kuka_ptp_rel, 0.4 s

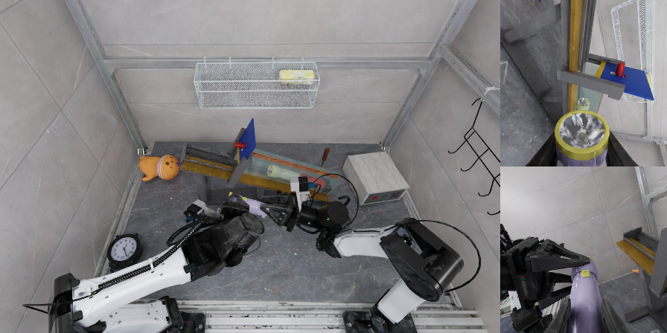R joints 37 95 35 81 -41 34, 259 30 279, 17 95 26, 94 -8 -33, 31. L joints -63 65 56 -33 -57 -110, 259 116 283, 93 0 -37, 36 -28 89, 45. Camera -114 72 896, 63 0 -77, -1 -100 0

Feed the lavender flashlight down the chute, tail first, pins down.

R: PTP_REL {A1 0.03, A2 0.00, A3 -0.14, A4 -0.60, A5 -0.34, A6 0.10}
R: GRIP(52.4)
L: PTP_REL {A1 0.00, A2 -0.05, A3 0.28, A4 0.40, A5 -0.13, A6 -0.21}
L: GRIP(0.0)
